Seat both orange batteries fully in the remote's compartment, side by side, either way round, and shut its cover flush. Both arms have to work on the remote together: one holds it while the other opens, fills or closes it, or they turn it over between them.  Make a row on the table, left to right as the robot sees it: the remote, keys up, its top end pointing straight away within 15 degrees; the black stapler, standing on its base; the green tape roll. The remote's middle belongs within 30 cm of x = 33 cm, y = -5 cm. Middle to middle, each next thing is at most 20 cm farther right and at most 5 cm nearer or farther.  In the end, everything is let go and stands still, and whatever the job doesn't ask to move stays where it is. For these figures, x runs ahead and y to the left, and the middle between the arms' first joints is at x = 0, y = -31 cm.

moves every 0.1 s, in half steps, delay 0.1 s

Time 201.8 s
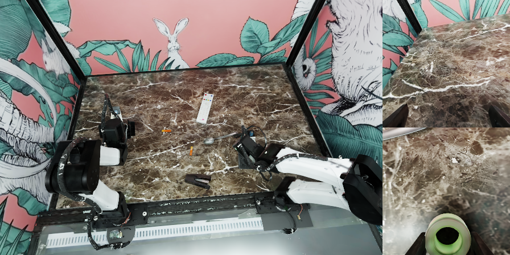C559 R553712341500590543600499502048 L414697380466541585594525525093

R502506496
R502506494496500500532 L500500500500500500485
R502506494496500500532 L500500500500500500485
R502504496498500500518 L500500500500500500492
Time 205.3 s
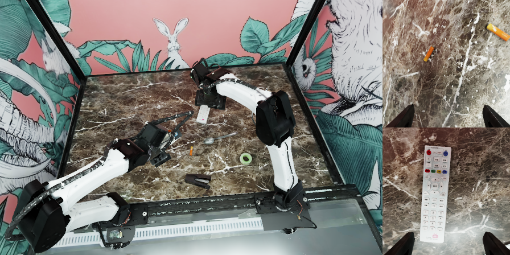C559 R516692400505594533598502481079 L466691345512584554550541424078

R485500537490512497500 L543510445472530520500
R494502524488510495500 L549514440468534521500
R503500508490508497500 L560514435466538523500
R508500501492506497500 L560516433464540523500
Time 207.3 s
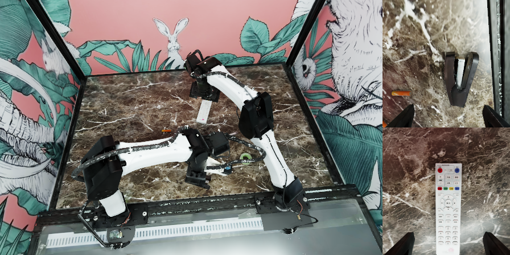C559 R512693408508596528597500475079 L503695320504600506481507402078

L482504478489504511500
L482504480489504511500
L481504482489502511500
L481504482489502511500
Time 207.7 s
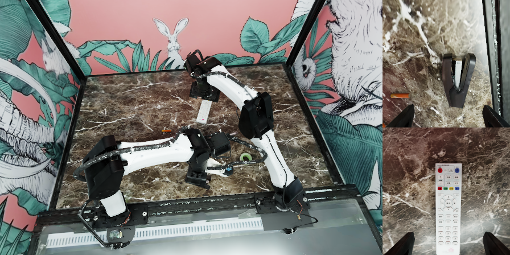C559 R512692408507596528597500475079 L503695319504600505480505402078

L483504485491502509500
L487502489493502507500
L493500493
hold
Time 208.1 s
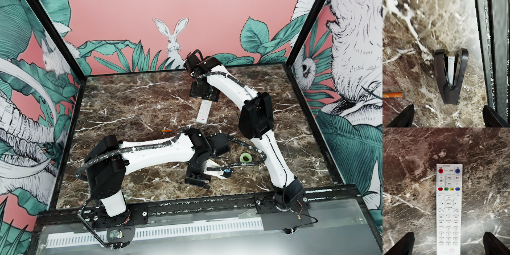C559 R512692409507596529597500475079 L501695317500600501479500402078

hold
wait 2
L500512502502498498500
L500524502
L498544502
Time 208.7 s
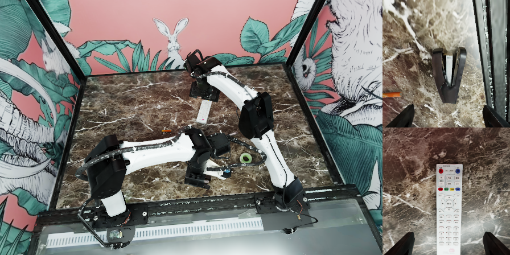C559 R512692409507595529597500475079 L501695317499600500479500402078

L494558501502496500500
L496560502
L500542504
L503534506502494496500
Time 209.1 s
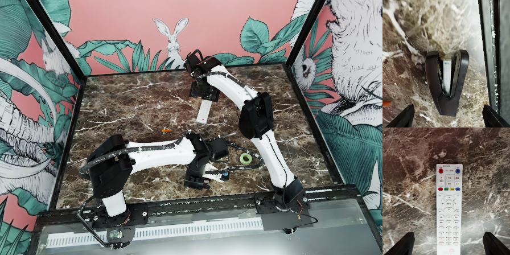C559 R512692409507595529597500475079 L500702316498600499479499402078

L501530506504494496500
L498532504
L496532502
L498530504
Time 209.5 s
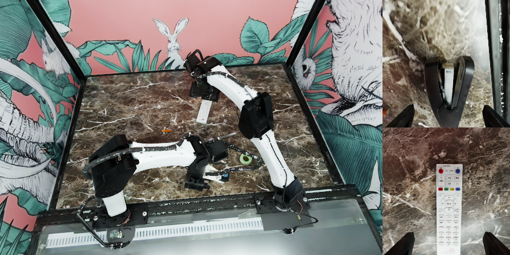C559 R512692409507595529597500475079 L501706317500600500479500402078

L496524504
L496524504
L494524501
L494522501
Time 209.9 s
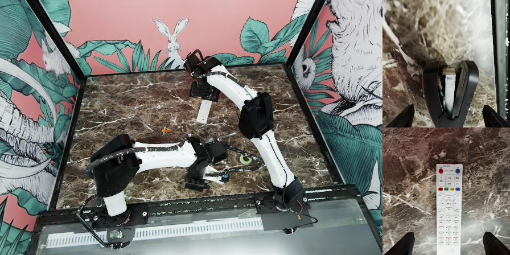C559 R512692409507595529597500475079 L501708317500600500479500402078

L492518501
L492514501
L492512501
L492512501
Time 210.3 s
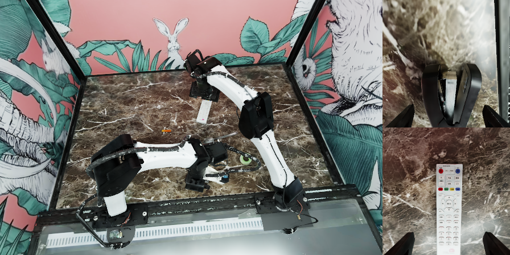C559 R512692409507595529597500475079 L501709317501600500480501402078

L494508501
L496504504
L498502504
L498502504
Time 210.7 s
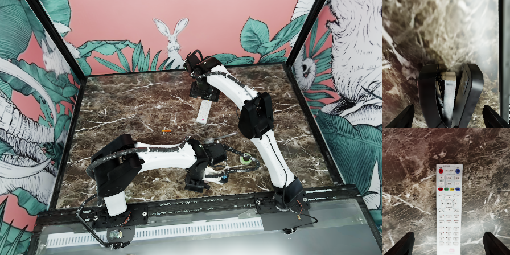C559 R512692409507595529597500475079 L500710317500600500481500402078

hold
hold
hold
hold
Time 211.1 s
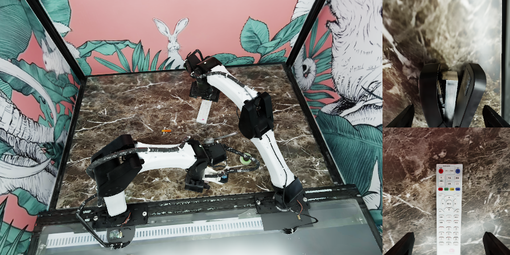C559 R512692409507595529597500475079 L500711317500600501481501402078

L500500500498502500495
L500500500498502500495
L500500498498502500493
L500498498500502500493
L500498498500502500493
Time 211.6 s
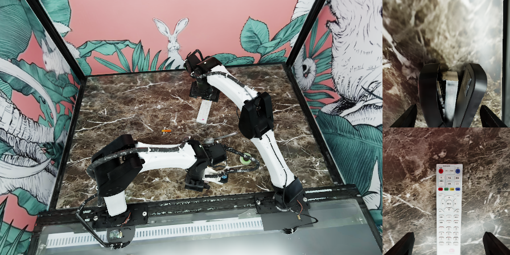C559 R512692409507595529597500475079 L500711317500600501481501402070

L500498498500500500493
L500498500500500500493
L500498500500500500493
L500498500500500500493
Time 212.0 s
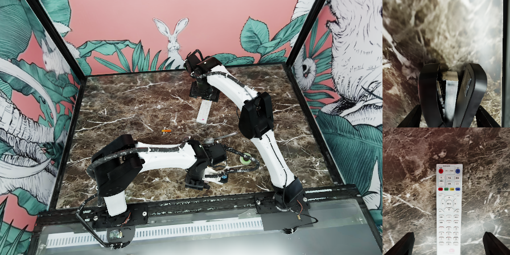C559 R512692409507595529597500475079 L500711317500600501481501402060

L500498500500500500493
L500498500500500500493
L500498500500500500493
L500498500500500500493
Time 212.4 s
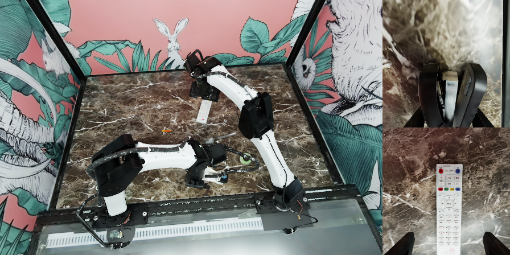C559 R512692409507595529597500475079 L500711317500600501481501402050

L500498500500500500493
L502500500500500500493
L502500500500500500493
L502498500500500500495
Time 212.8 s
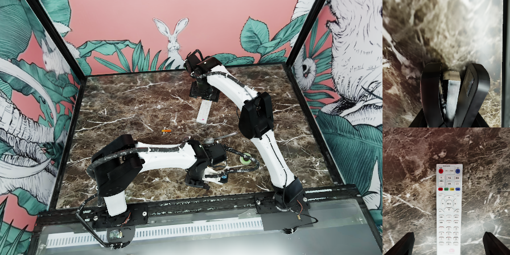C559 R512692409507595529597500475079 L500711317499600501481501402043

L500500500500500500493
L502500500500500500493
L502498500500500500495
L502498502500500500493
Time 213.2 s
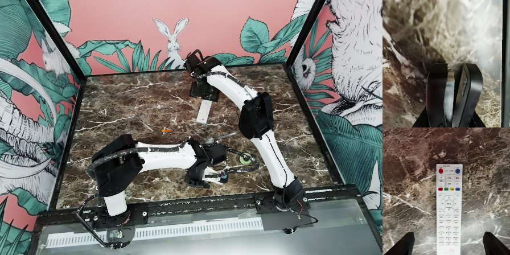C559 R512692409507595529597500475079 L500711317499600501481501402038

L502500502500500500495
L502500502500500498495
L502484500500500498493
L502468500500500498495
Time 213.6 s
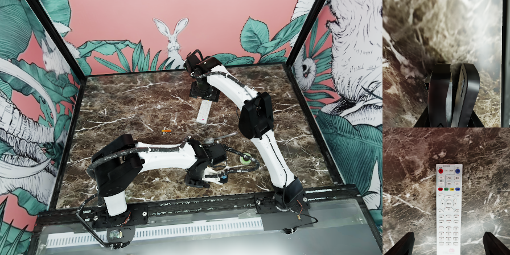C559 R512692409507595529597500475079 L500711317499600501481501402036

L504434502502502496495
L506404502502504494506
L509396509511510487500
L511402513518516481500
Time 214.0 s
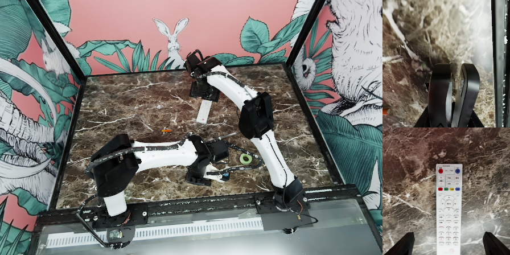C559 R512692409507595529597500475079 L501703318500600501480501402036

L511428517524524478500
L516446523528530476500
L526458528533532471500
L531466533535534467500
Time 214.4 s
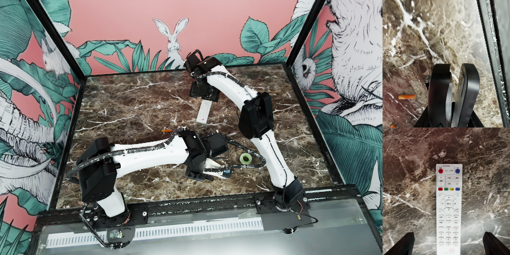C559 R512692409507595529597500475079 L503693320510599510470512405036

L537472535537534463500
L545474540537534461500
L551474542540534457500
L554470545540534455500
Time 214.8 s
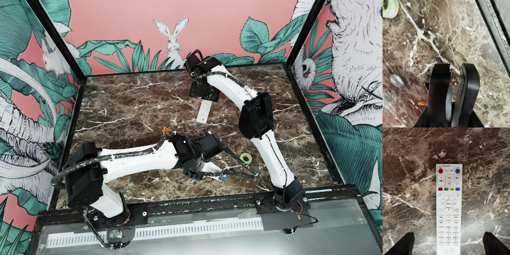C559 R512692409507595529597500475079 L506693322524595519456528414036

L556466547542534453500
L560460549542534449500
L564456546543536447500
L567450544541536445500
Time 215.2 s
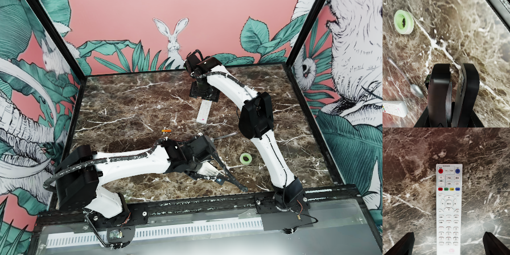C559 R512692409507595529597500475079 L509695327540588527448546428036

L569444542541538445500
L571440542543538443500
L571436540543540441500
L569436538543540441500
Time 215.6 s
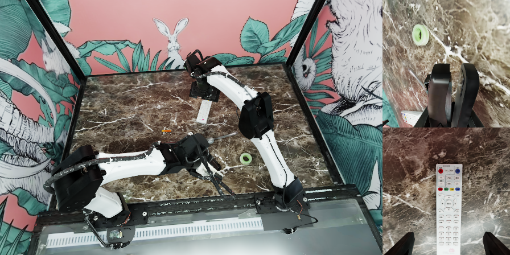C559 R512692409507595529597500475079 L514696332557576530446562444036

L567438536543540443500
L565442534543542443500
L560454527541538447500
L554464523538534451500
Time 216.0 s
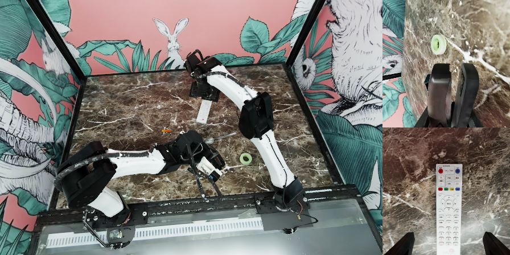C559 R512692409507595529597500475079 L520696338574562528450577462036

L543486512532526458500
L536496507525518464500
L528490506521512468500
L523482508519508469500
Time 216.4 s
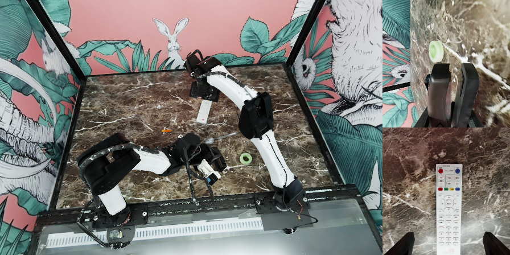C559 R512692409507595529597500475079 L523704339581554524452583472036

L521474510518506471500
L519476510516506473500
L515478507514506475500
L513474507512504477500
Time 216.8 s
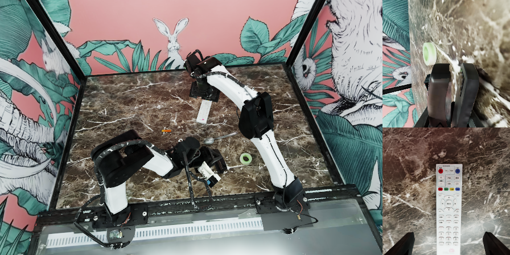C559 R512692409507595529597500475079 L524708339583550524455586476036

L510476505510504481500
L508482503507504483500
L506488501507504485500
L504492500505502486500
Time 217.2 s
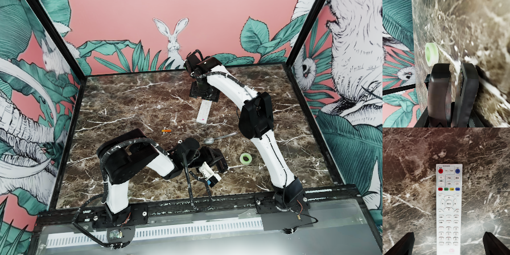C559 R512692409507595529597500475079 L526709340585546525458588478036

L500494498503502488500
L498496496501502490500
L496496496501502490500
L496496496499502492500
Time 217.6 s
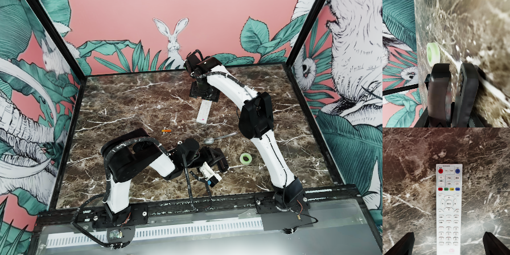C559 R512692409507595529597500475079 L527709341586544526460590481036

L497496494499502492500
L497496494499502494500
L495496494499502494500
L495496494499502494500
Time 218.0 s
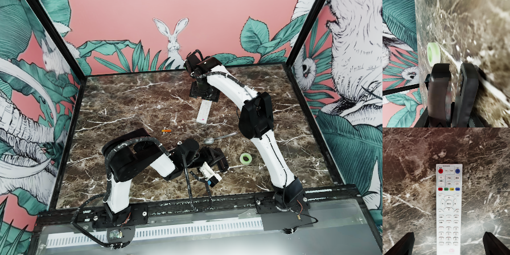C559 R512692409507595529597500475079 L527709341586543526461590481036

L497496494499502494500
L498496496
L500496498
L502496498
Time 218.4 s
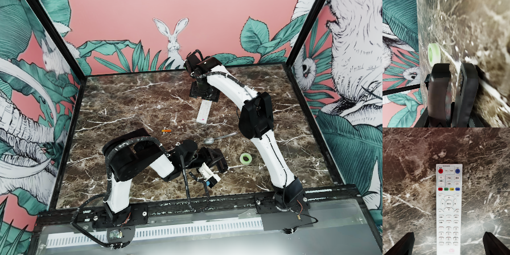C559 R512692409507595529597500475079 L526709340587542526462591481036

L502496500
hold
hold
L502498500500500498525
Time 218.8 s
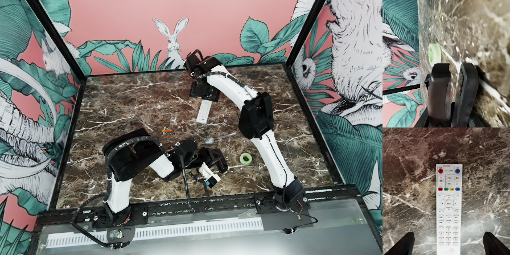C559 R512692409507595529597500475079 L526709340588541525463591480036

L502498500500500500525
L500502500500500502515
L494518498495498508500
L494518498495498508500
